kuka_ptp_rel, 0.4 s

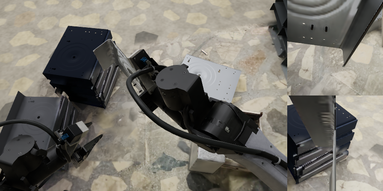R joints 54 96 115 -42 16 -3, 312 51 431, 74 58 -36, 66 -74 16, 3. L joints -12 36 56 -44 27 24, 199 192 324, 71 -61 -35, -70 -68 -21, 42. Camera 21 -2 862, 48 9 -87, 5 -100 -8

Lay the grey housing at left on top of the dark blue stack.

R: PTP_REL {A1 -10.27, A2 2.28, A3 2.85, A4 0.96, A5 -18.59, A6 10.14}
R: GRIP(0.0)
L: PTP_REL {A1 0.11, A2 0.03, A3 -0.02, A4 0.01, A5 0.39, A6 0.03}
L: GRIP(41.9)
